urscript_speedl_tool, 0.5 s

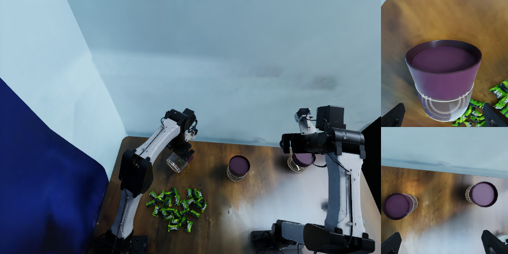R 384 656 384, -1 88 48, 100 0 3, 95. L -53 857 447, -3 100 -6, 73 -2 -68, 93. Camera 959, 0 82 57, 100 0 0

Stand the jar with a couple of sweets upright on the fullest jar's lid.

speedl(in_tool([0.000, 0.000, 0.000, 0.00, 0.00, 0.00]), a=5) # right
rq_move(0) # right
speedl(in_tool([-0.001, 0.000, 0.001, 0.00, 0.01, 0.00]), a=5) # left
rq_move(0) # left
